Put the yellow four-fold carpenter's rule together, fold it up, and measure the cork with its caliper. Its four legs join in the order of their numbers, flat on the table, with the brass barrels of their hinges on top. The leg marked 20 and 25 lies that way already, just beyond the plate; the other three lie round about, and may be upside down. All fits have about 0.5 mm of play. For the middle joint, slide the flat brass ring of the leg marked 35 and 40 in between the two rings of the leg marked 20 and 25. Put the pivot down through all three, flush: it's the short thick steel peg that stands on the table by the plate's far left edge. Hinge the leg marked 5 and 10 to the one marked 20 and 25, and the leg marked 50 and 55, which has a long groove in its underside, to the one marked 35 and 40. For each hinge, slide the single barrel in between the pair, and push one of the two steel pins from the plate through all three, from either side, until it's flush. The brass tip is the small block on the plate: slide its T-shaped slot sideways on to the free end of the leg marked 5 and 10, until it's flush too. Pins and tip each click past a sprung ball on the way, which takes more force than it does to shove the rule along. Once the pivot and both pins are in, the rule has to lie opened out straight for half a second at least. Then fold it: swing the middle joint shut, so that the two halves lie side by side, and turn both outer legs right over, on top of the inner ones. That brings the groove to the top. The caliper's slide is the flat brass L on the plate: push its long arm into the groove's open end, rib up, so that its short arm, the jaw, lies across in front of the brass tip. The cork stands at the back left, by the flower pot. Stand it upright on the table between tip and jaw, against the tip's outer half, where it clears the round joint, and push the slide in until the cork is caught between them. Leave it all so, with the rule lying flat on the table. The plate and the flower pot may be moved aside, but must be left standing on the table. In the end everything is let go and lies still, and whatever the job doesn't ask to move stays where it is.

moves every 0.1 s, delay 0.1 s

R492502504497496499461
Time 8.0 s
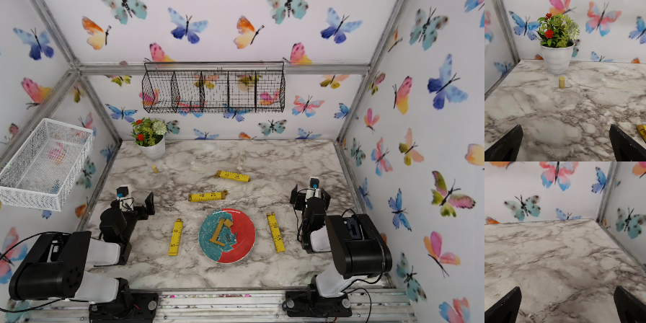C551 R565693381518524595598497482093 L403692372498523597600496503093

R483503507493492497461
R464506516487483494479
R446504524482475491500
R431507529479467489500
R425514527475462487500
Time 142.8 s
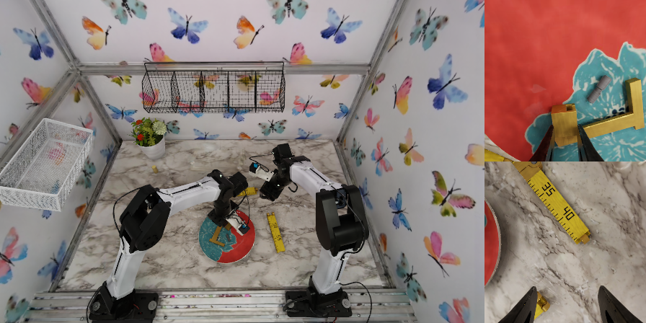C551 R522700380464592519552503586062 L484715352503600495436498424024

L505497506502500498494
L505494506502500498504
L504487506
L504479506
L496471507
L488464507
L471463506501492499500
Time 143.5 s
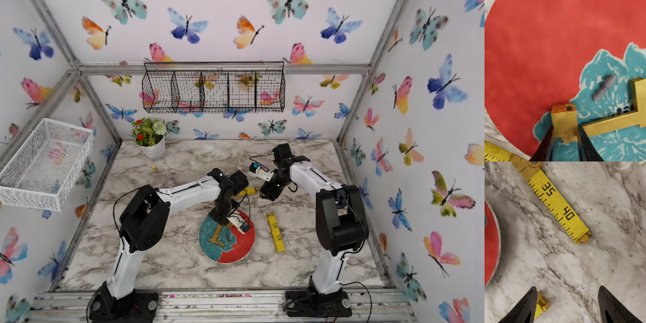C551 R522700380464592519552503586062 L485714353503600496435499424024

L458459508501485499500
L450462508502472499500
L448470507501462500500
L451479505501455500500
L454484506502451500500
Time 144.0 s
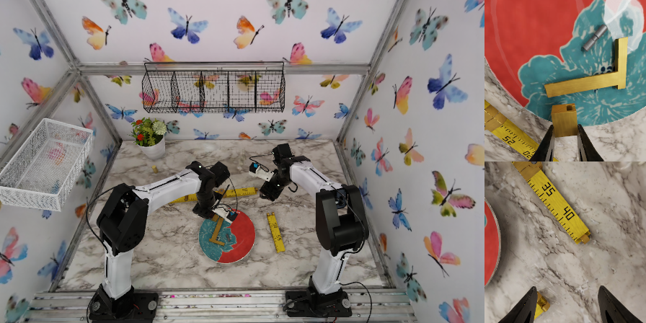C551 R522700380464592519552503586062 L468707356503600497464499407024

L456484509503449499500
L457482511504447498500
L458481512505446497500
L457482512506446497500
L457483511506446497500
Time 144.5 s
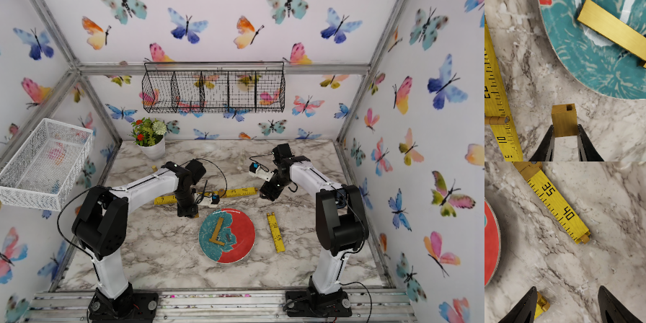C551 R522700380464592519552503586062 L449707359502600500529499404024

L457483512506446497500
L457484512506446497500
L457484512506447497500
L456485511506447497500
L456484511506447497500
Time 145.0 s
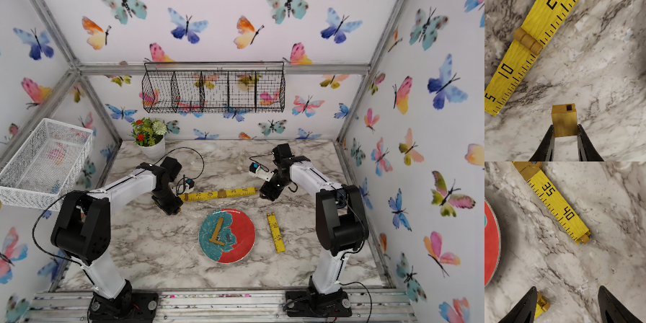C551 R522700380464592519552503586062 L431706362502600504582501443024

L455486512506449497500
L454487512506452497500
L455494511506462498500
L456499510506471498500
L466507509505483499500
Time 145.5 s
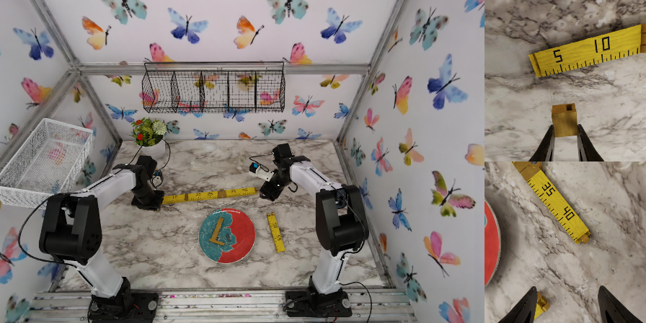C551 R522700380464592519552503586062 L413708365501600507600500496024

L475512509505492500500
L488513508504498500500
L494513506503500500500
L497505506
L497498506
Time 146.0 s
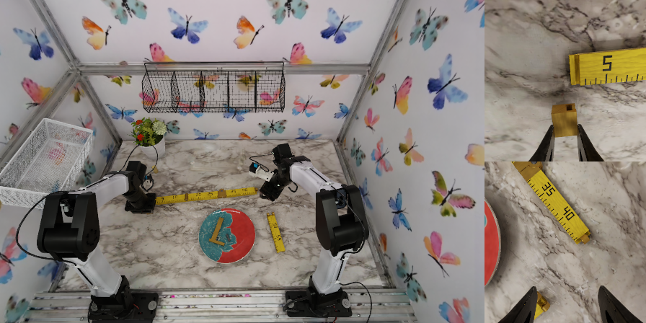C551 R522700380464592519552503586062 L407715365500600509600499504024

L497494506
L497494504
L497494503
L498494502
L499494502
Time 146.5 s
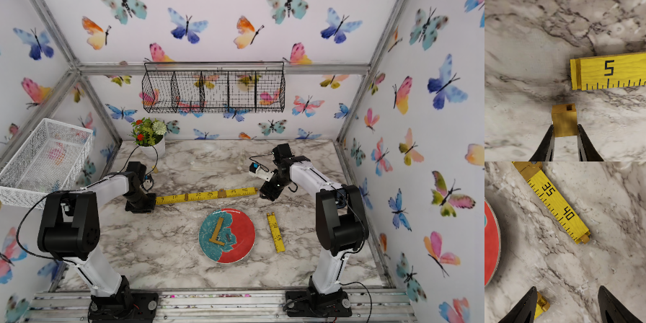C551 R522700380464592519552503586062 L407715366500599510600499504024

L499494503
L499495503
L500495503
L500496502
L501496502
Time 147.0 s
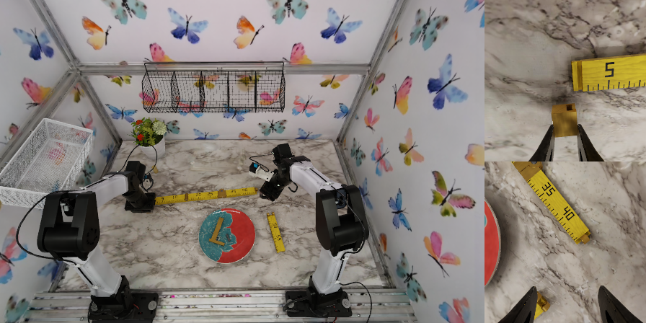C551 R522700380464592519552503586062 L406715367500599511600499503024

L500496501
L500497500
L500498500
hold
hold
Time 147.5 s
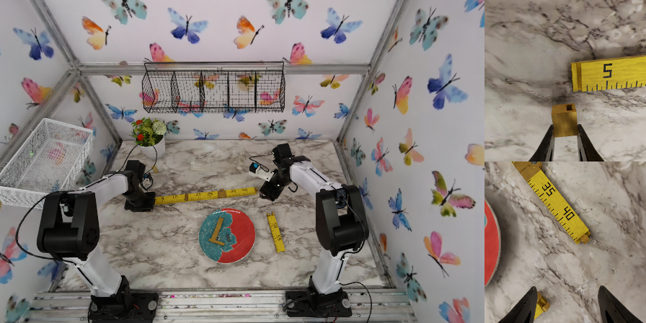C551 R522700380464592519552503586062 L406714367500599511600499503024

hold
L501503501500502500500
L501505502499503499500
L501508504499505498500
L501511505499506498500
L501514504498507497500
L502515502497505498500
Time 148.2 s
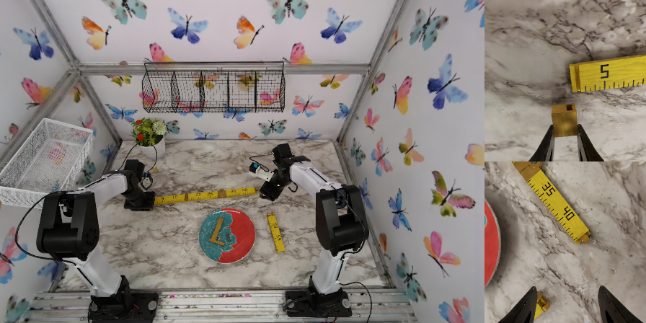C551 R522700380464592519552503586062 L406714368502599512600499498024

L502513502497503498500
L502510502498502498500
L502509502
L502510501
L501510501
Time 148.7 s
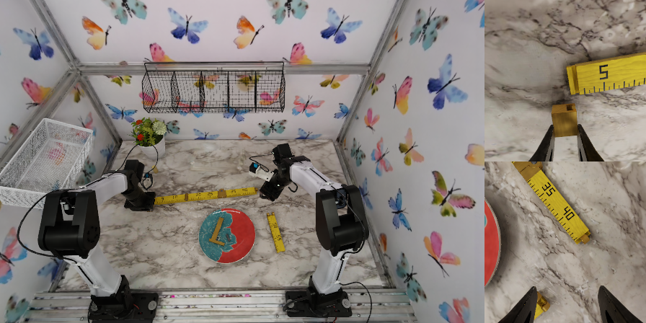C551 R522700380464592519552503586062 L407715368503599510600497496024

L501509501
L500505501
L500501501
L500500501
hold
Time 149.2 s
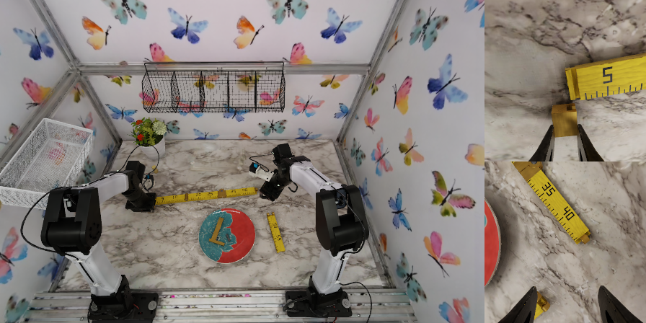C551 R522700380464592519552503586062 L407717368504600509600496495024

hold
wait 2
L501501501500500501509
L501502503
L501502505
L502503506
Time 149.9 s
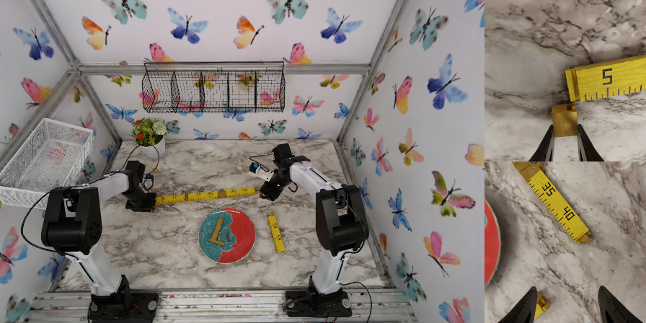C551 R522700380464592519552503586062 L407717369504600509600496495025

L502502504
L501501502
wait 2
L502501502
L502501503
L502501504
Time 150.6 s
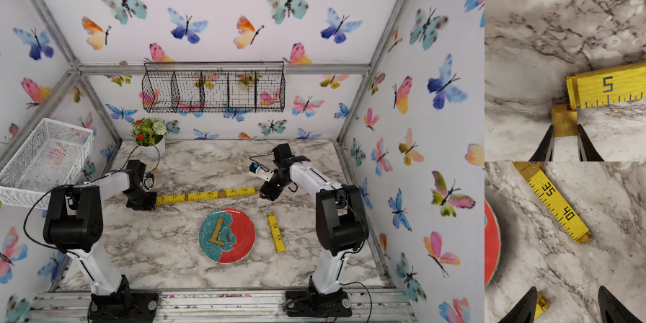C551 R522700380464592519552503586062 L407718370504599509600496495025

L502501505
L503501505
L503501504
L503501502
L502501500
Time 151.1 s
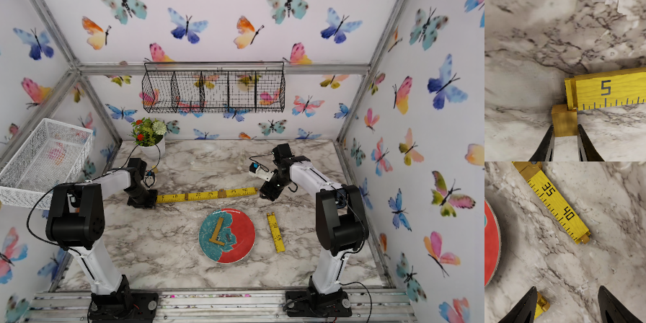C551 R522700380464592519552503586062 L407718373504599510600496495025

L502501499
hold
L501500499
hold
hold
hold
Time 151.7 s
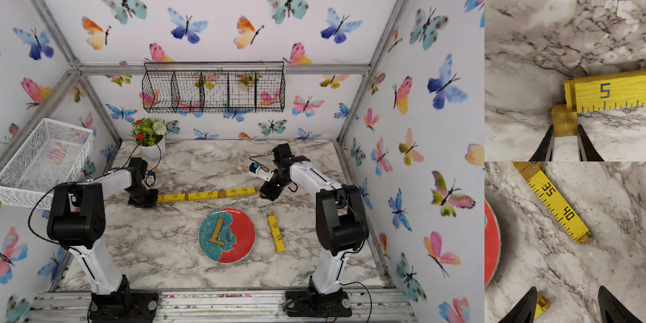C551 R522700380464592519552503586062 L407718373503599510600497496025

hold
hold
hold
L501500499500500499514
L501500499500500499511
L501500499500500499505
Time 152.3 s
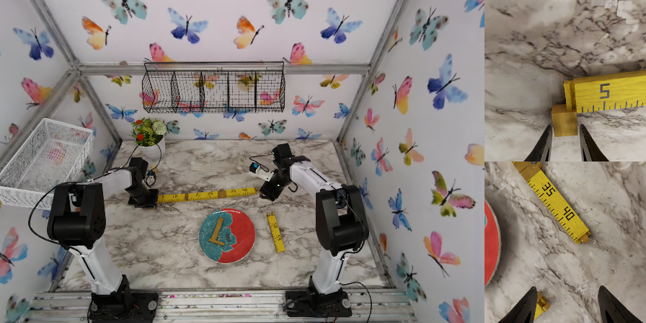C551 R522700380464592519552503586062 L407718373503599510600497496037

hold
hold
hold
hold
L499496499
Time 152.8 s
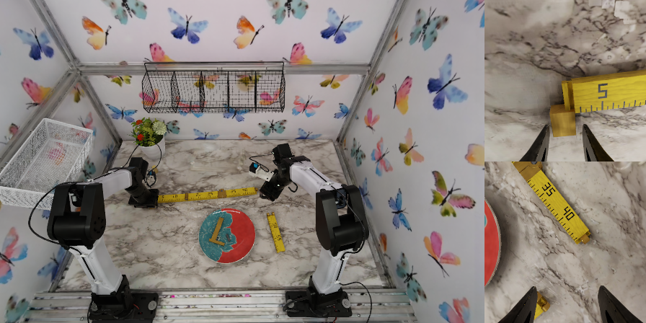C551 R522700380464592519552503586062 L408718373504599510600496496036

L499491499
L499482499
L499474500
L500473502501507501500
L500475501501514501500
L500483502500530502540
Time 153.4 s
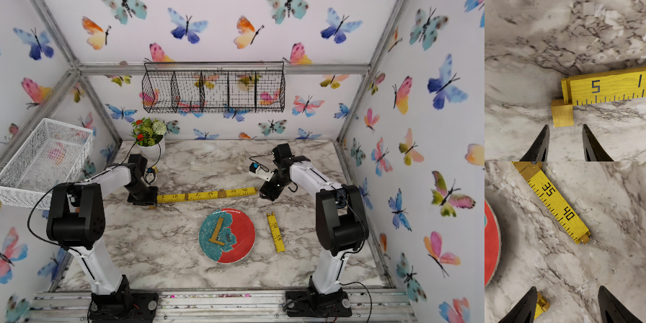C551 R522700380464592519552503586062 L408713374504599509600497492036

L500489502499543502540
L501495504499554502524
L502502504498561502500
L501508501497565502500
L500508501497567502500
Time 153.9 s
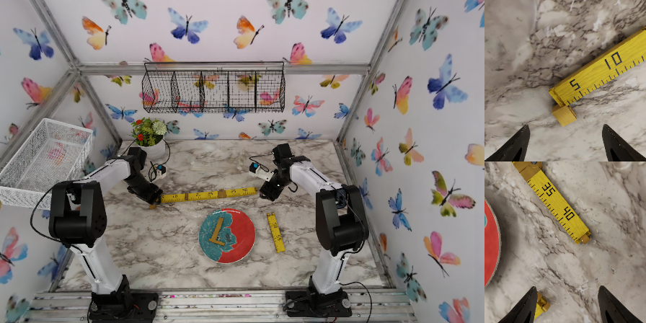C551 R522700380464592519552503586062 L409710378506600507578499437078

L500506502499565501500
L500505502499563499500
L500504500499552499500
L500504498498541498500
L500503495498526498500
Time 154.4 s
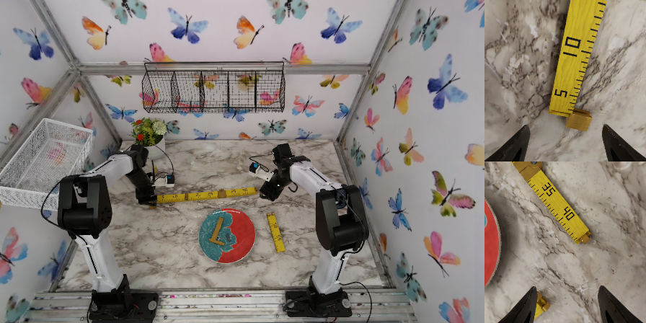C551 R522700380464592519552503586062 L409712380508600503520501402078

L500503494497516498500
L500503494497508498500
L500502495497504498500
L500502495497502498500
L500502495497502499500
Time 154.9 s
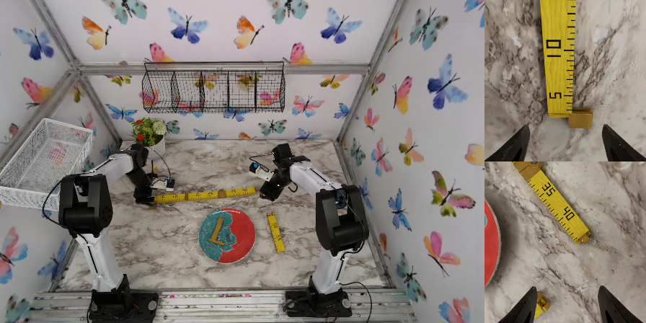C551 R522700380464592519552503586062 L410712380509600502508501400078

L500503495
L500502497
hold
hold
hold
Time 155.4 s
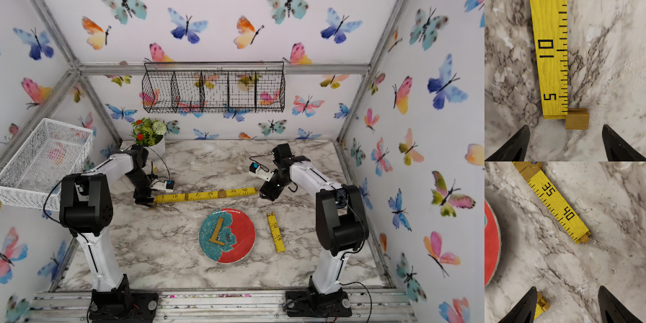C551 R522700380464592519552503586062 L410712379510600499506498400078

hold
L499502500
L497504499500499500500
L498509499
L498513499
L500516499
L500517498
L500516498
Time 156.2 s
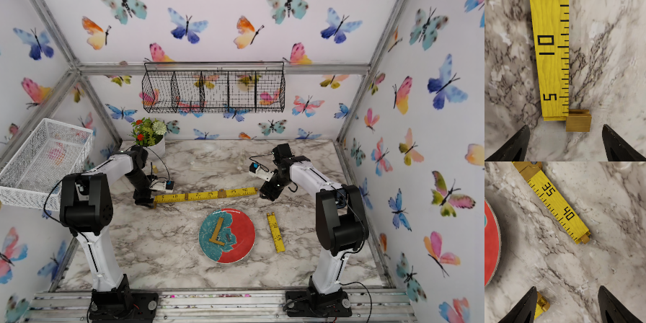C551 R522700380464592519552503586062 L409715379510599499507498400078

L500515499
L500515499
L500513499
L500510498
L500507498
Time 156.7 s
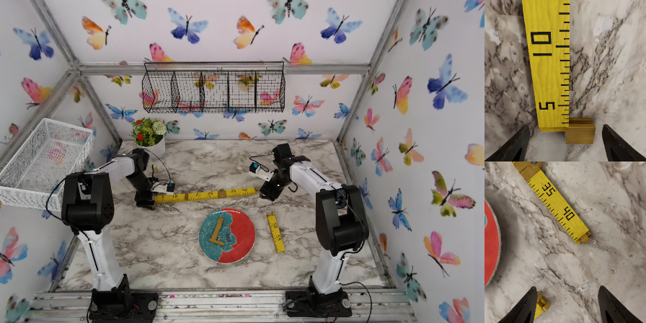C551 R522700380464592519552503586062 L409718379510599499507498400078

L500506498
L500506497
L500505497
L500504498
hold
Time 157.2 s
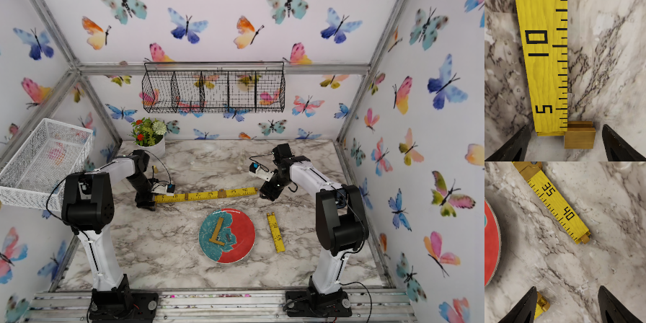C551 R522700380464592519552503586062 L409719378510599499507498400078

hold
hold
hold
hold
L500500501500500500492
L500500503500500500492
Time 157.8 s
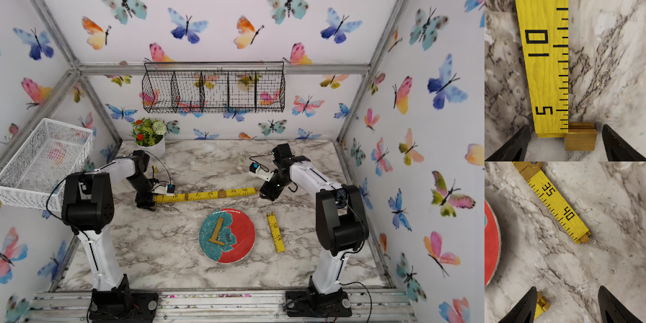C551 R522700380464592519552503586062 L409719379510599499507499400075

L500500505500500500484
L500500506500500500488
L500499508500500500486
L500499508500500500492
L499499508500500500484
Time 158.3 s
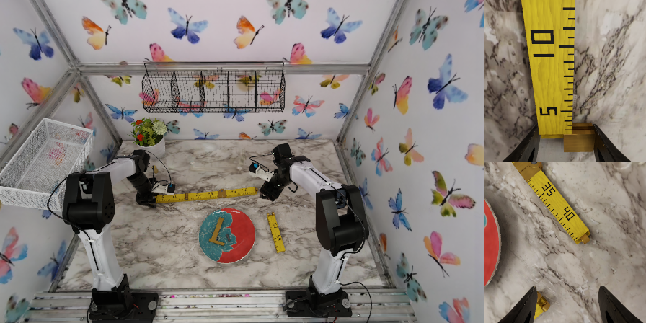C551 R522700380464592519552503586062 L409720380510599500507499400052

L499499507500500500484
L499499505499500500484
L500499503499500500484
L500499502499500500484
L500499501499500500484
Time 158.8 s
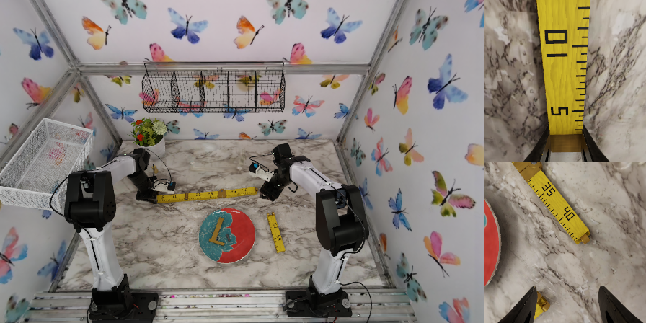C551 R522700380464592519552503586062 L409720382510599500507499400030

L500499501499500500492
L500499501499500500492
L500499501500500500492
hold
hold
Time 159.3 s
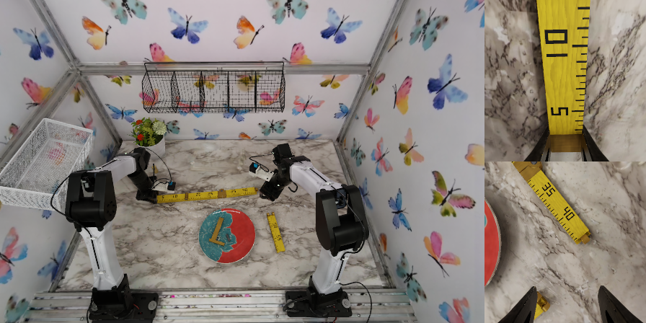C551 R522700380464592519552503586062 L409720382510599499507498400030

hold
L500499501501500500519
L500499501501500500519
L500499501500500500513
hold
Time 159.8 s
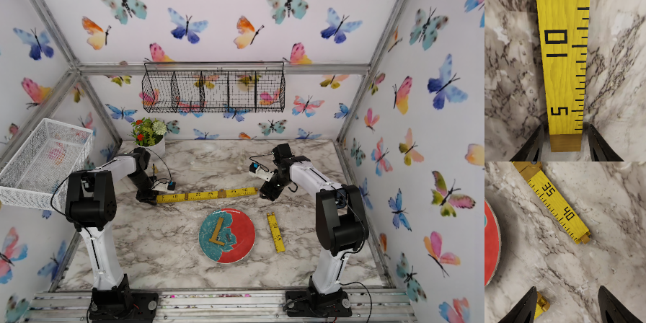C551 R522700380464592519552503586062 L409720382510599499507498400048

hold
hold
hold
hold
hold
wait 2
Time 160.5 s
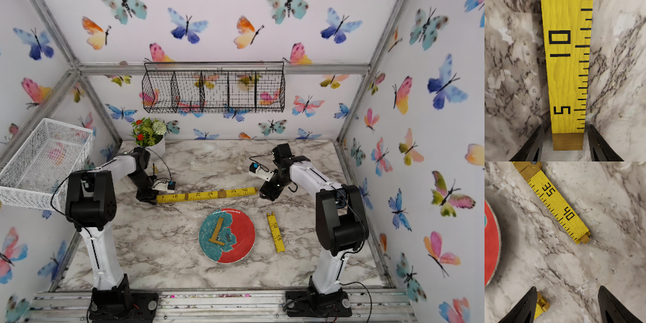C551 R522700380464592519552503586062 L409719382510599499507499400048

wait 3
R502502491498507499492 L500496499
R505505482496513498493 L500491499
R511510460492529495495 L500481499
R517511443490543492500 L500473499
R522510436492554491500 L500470498
R525509439495560491500 L500470497
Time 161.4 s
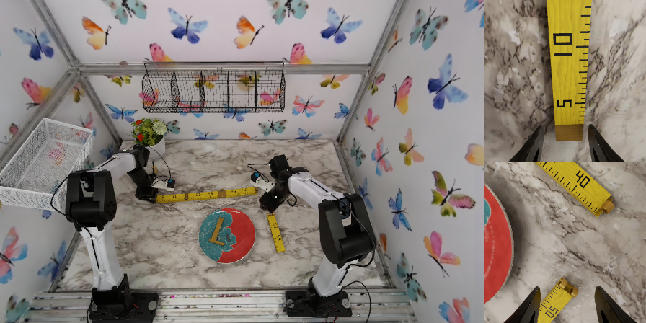C551 R524704363476596516574507566055 L409715383510599498507497400048

R525510454498554492500 L500474496
R522509468500546494500 L500477497
R518505485501532495500 L500480498
R515503494502521496500 L500482500504500500500
R512501499502512497500 L500483501504500500500
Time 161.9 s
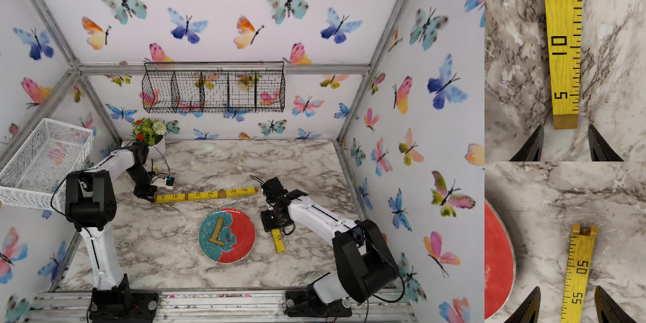C551 R528707350491598520597504525055 L409713382510599495507495400048

R510501498502507497500 L500483501504500500500
R509501498502504497500 L500486500503500500500
R508501498502503497500 L500492500
R506500498502502498500
R504500500 L500502500
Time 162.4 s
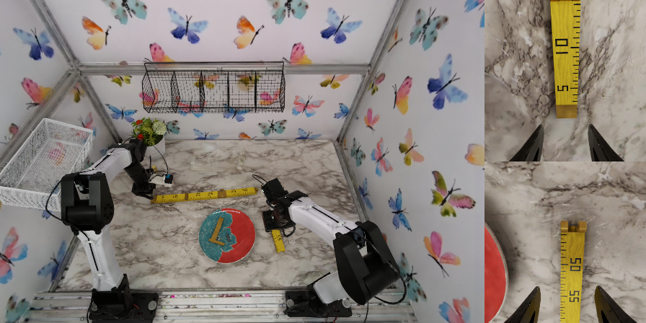C551 R530707349494598521598501520055 L409708382510599499507498400048

L500502500
L500502500
L500502500
L500502500
L500502500
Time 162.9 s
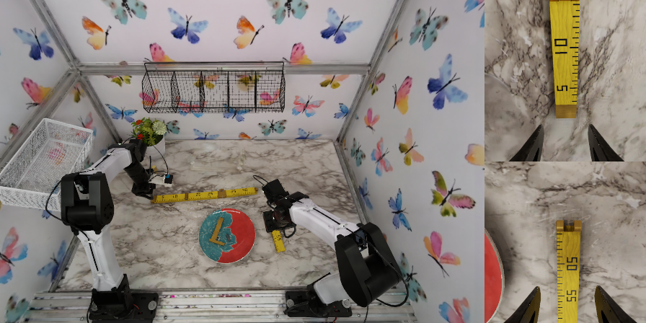C551 R531707349495597523598500519055 L409708382510599499507498400048

L500502500
L500502500
L500502500
R501509500501500500500 L500502500
R501517500502500500500 L500502500
R502521500503500499500 L500502500
R500514504503500499500
